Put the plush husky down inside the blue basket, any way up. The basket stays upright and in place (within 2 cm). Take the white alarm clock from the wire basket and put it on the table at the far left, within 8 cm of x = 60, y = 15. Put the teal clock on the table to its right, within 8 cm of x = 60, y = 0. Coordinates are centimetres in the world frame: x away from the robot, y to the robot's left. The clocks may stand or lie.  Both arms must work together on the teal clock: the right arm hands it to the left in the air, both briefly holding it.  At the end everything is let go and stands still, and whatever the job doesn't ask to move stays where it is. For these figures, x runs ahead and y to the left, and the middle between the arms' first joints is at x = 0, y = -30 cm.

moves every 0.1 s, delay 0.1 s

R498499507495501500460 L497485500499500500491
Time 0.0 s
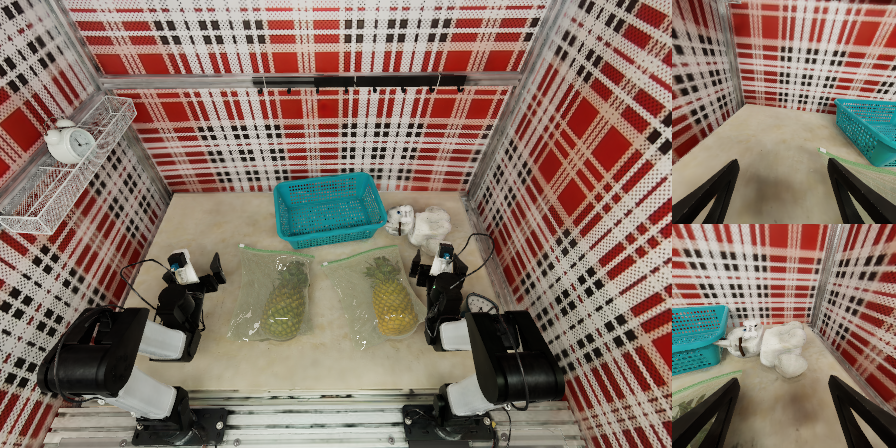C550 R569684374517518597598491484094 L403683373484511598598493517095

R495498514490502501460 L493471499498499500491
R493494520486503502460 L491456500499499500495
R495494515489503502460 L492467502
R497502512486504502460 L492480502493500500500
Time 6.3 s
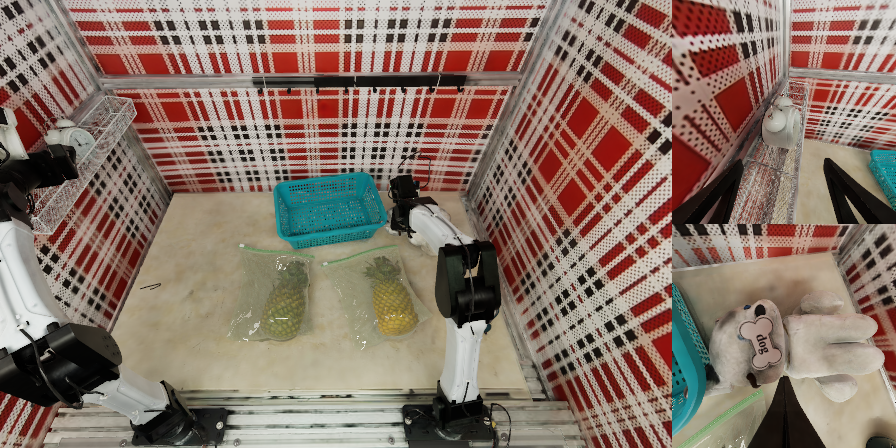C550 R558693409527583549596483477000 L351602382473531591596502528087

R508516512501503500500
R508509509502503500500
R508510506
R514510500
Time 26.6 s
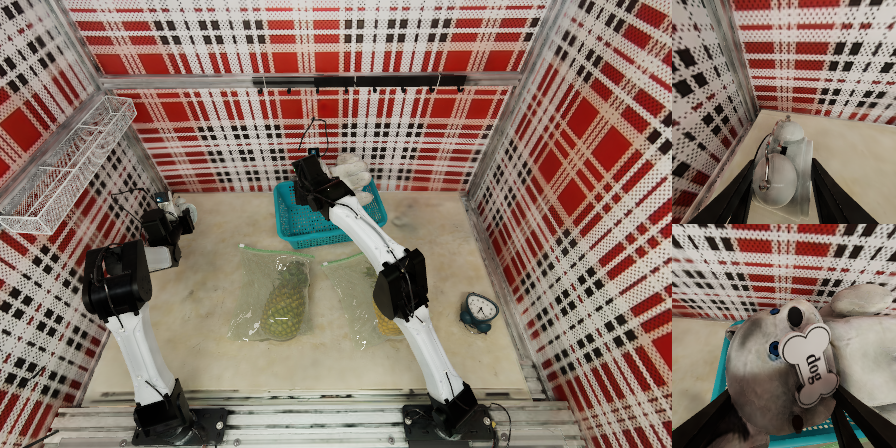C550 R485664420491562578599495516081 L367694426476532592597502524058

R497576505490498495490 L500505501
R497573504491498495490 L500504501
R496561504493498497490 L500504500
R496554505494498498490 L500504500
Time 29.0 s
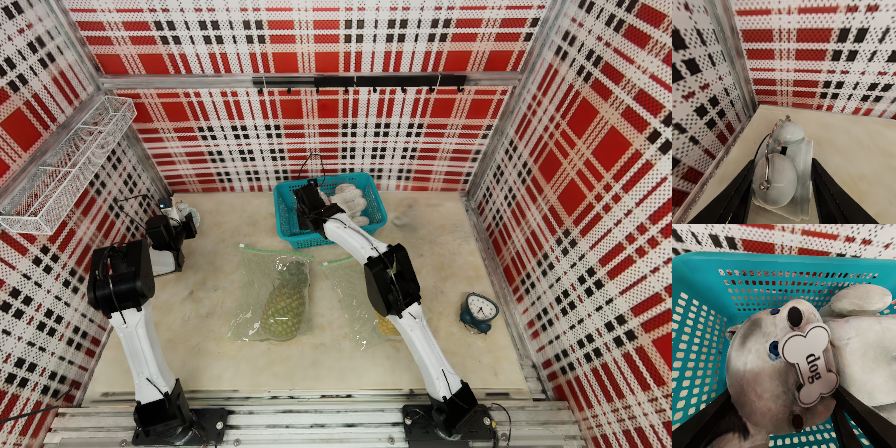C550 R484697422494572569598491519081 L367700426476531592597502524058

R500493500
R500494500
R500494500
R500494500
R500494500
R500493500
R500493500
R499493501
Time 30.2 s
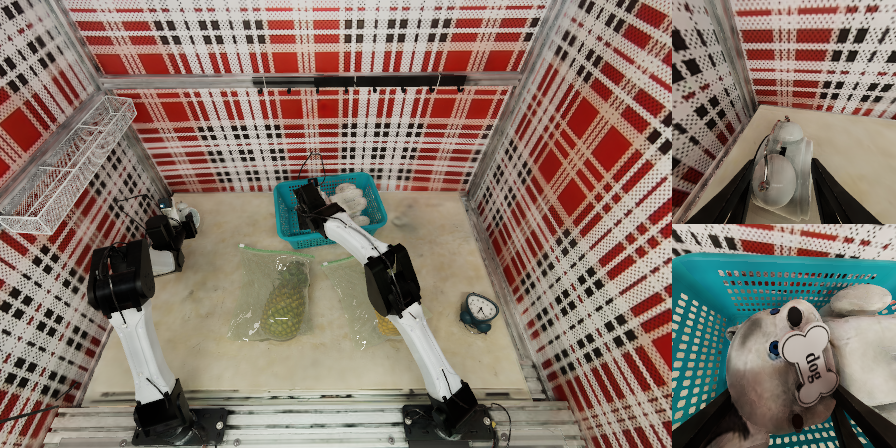C550 R484695422494572569598491519087 L367700426476530592597502524073

R499504499 L500503500
R502499496497501498500 L503500486
R502485495497501498500 L506496473
R501487496497501498500 L505495474
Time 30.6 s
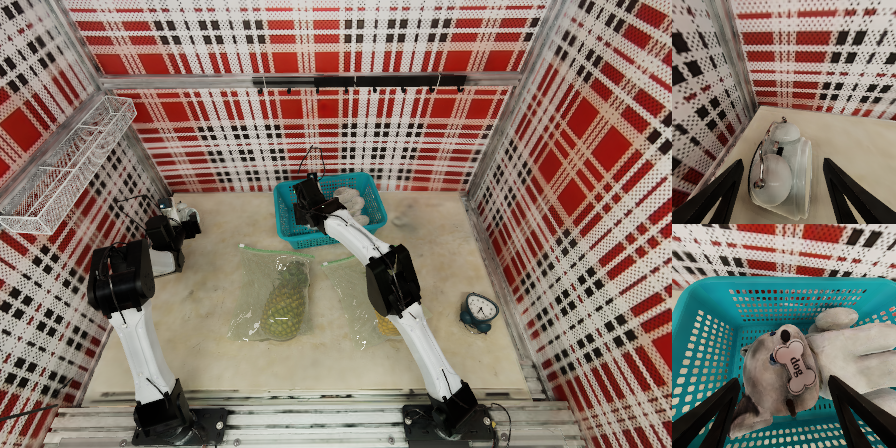C550 R484689424492569572598492518094 L368701424476532592597502524086

R502490495498501498500 L504480476
R504505492495501496500 L502471480505500502500
R505509491494501495500 L503474477504500501500
R503506493496501497500 L502479484504500501500
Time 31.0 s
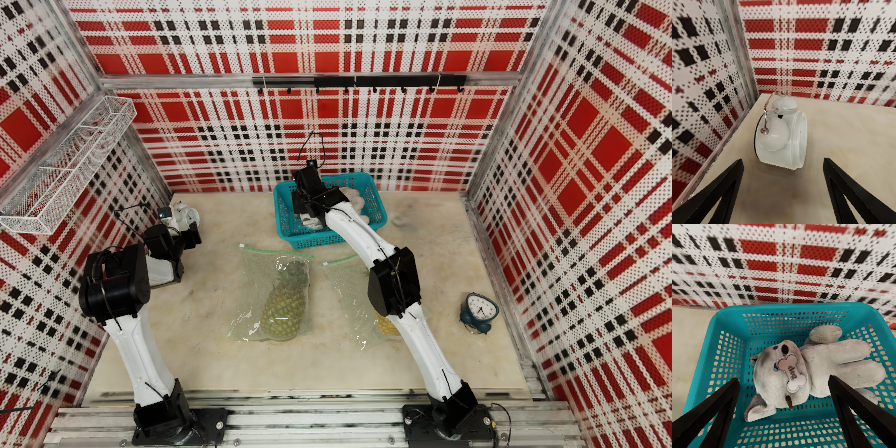C550 R483678424491566574598494518094 L370701416476534591597502525086

R502505495498501498500 L502482487503500501500
R501509495497501498500 L503485487
R501506495498501498500 L503485486
R501502495 L502483489
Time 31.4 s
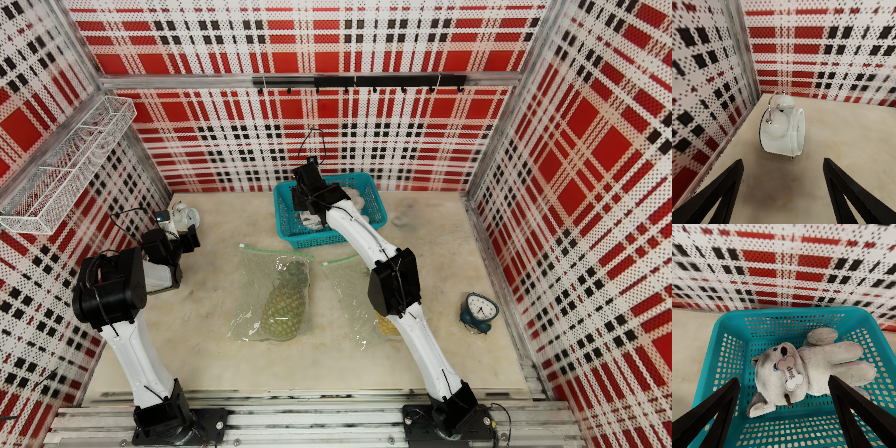C550 R484675424491566575598494518094 L371699411476534591597502525086

R501499495500501499500 L501483491
R501496495 L501485490
R500496496501500500500 L501487489
R499496496 L501487490
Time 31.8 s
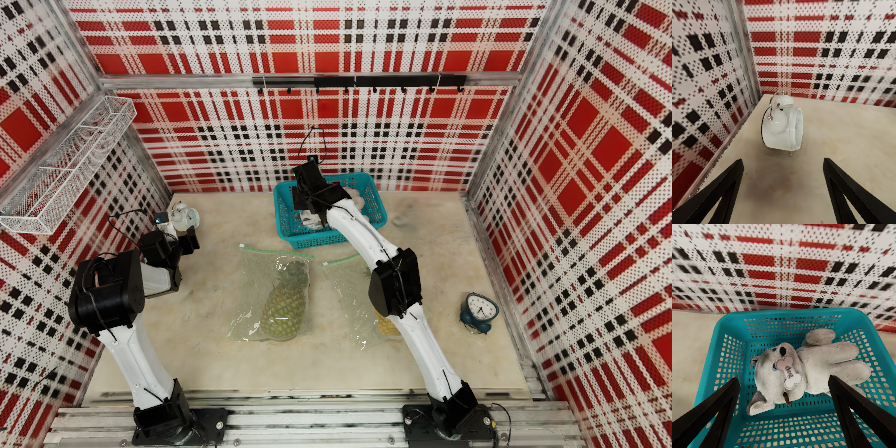C550 R484673424491565576598494517094 L372698408476533591597502525086

R499501497 L500487493
R498505497 L500488495
R498507498 L500489497
R498508497 L500490497
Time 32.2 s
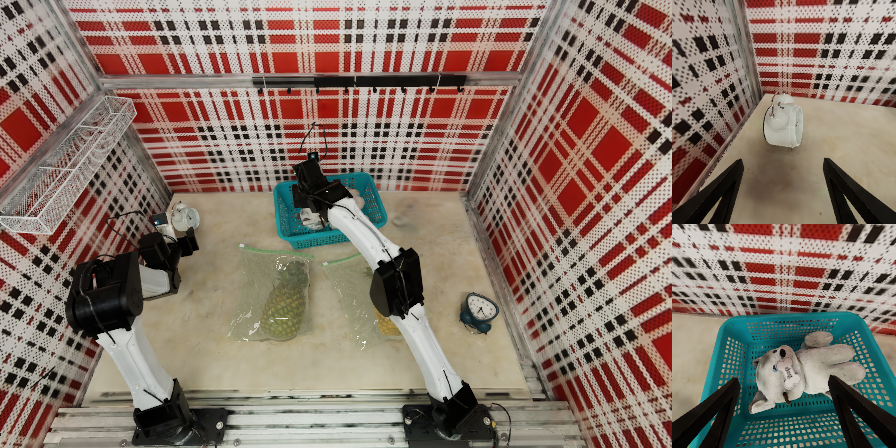C550 R484671423490564576598494517094 L372697407476533591597502525086

R498507497 L500490498
R498507497 L500490498
R498508497 L500491498
R499507498 L501495498
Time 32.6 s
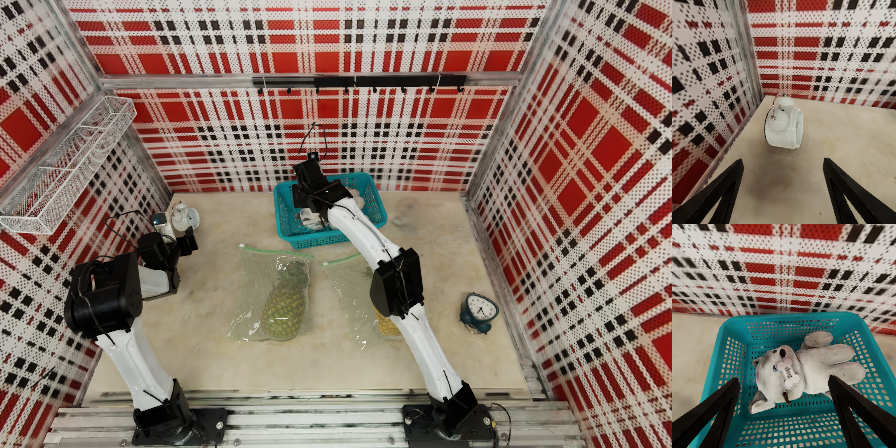C550 R484671423490564576598494517094 L372695407475531592597502525086

R498506498 L501500499
R499502499 L501504499
L501504500
L500504500
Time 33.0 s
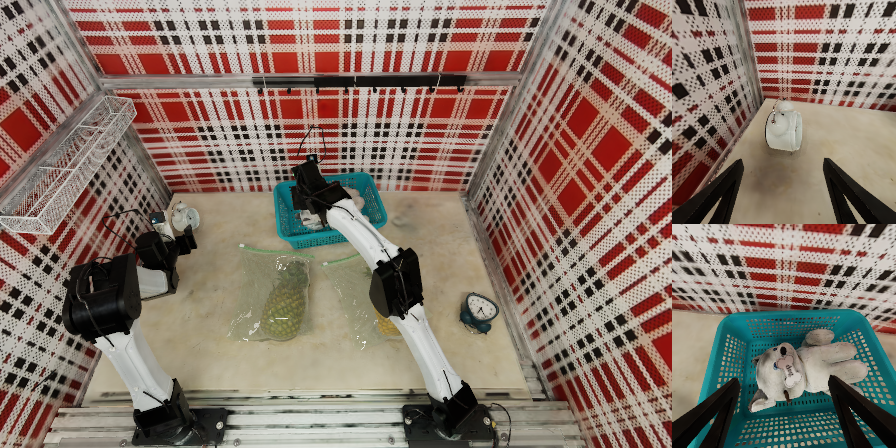C550 R484672423491565576598493518094 L372693406476530592597502525086

L500503500
L500504500
L500503500
L500503500
L500503500
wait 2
R512500491499502501500 L507496494497504501500
R523500481498504501500 L513490489495509502500
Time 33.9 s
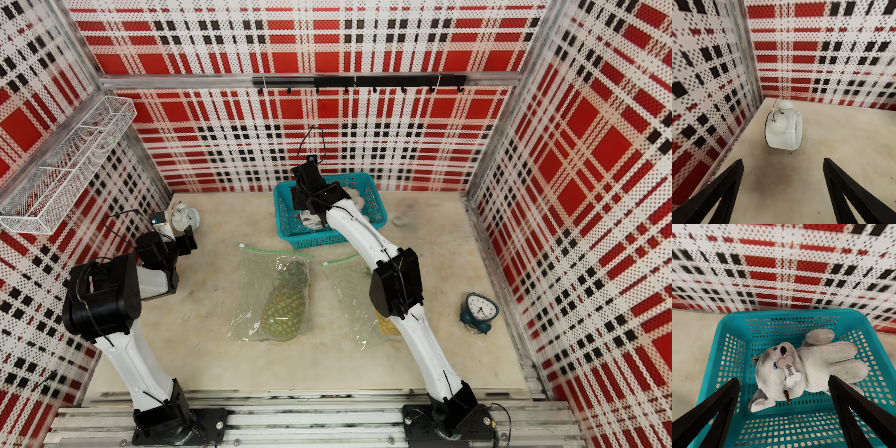C550 R484673422491565575598493518094 L372694406476531592597502524086

R533497474497506501500 L519483484493513502500
R525486485501506503500 L516480488496511502500
R524485487502506504500 L518482487495512502500
R529493485500507503500 L521489484492513502500
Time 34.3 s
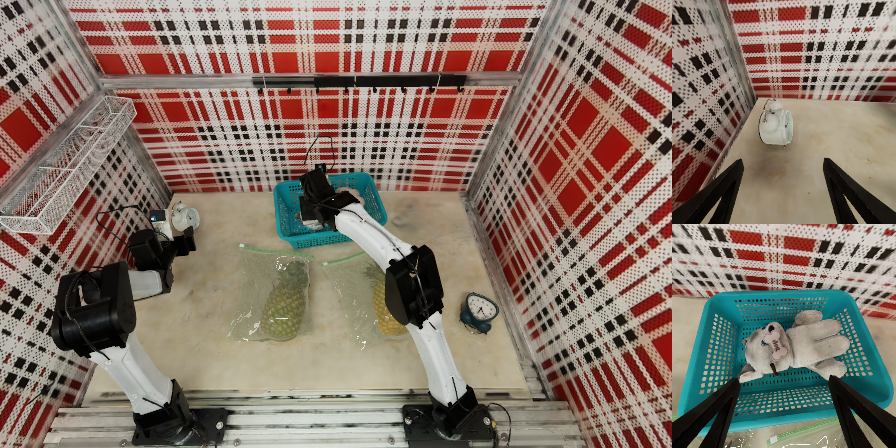C550 R491673413494569573599492515094 L376689403484535592599505515086

R537504478497508502500 L523490480489515502500
R530502485498507502500 L518490484492512502500
R529499485498506502500 L519489484492513502509
R530498483498506502500 L520490484492514502509
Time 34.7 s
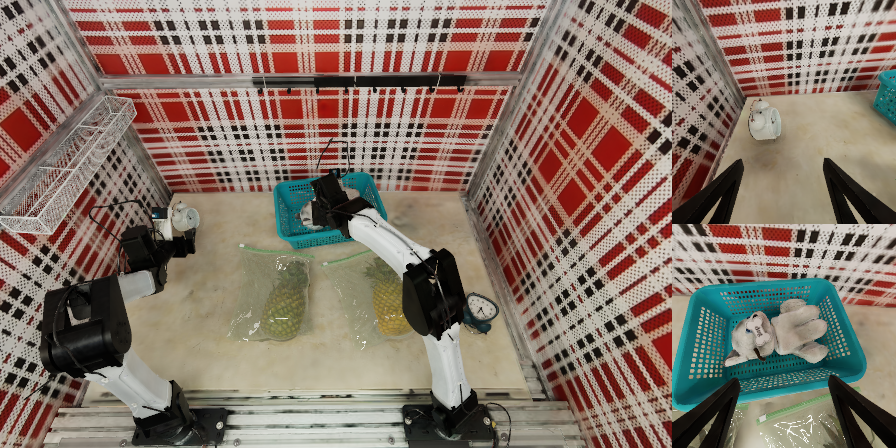C550 R500672406497570571599494510094 L381684399494541591600508503088

R536502476496507501500 L523486482491516502505
R529501483497506501500 L518483487495513502500
R528501483497506502500 L519479489495513502500
R530504480496506501500 L521479489495514502500
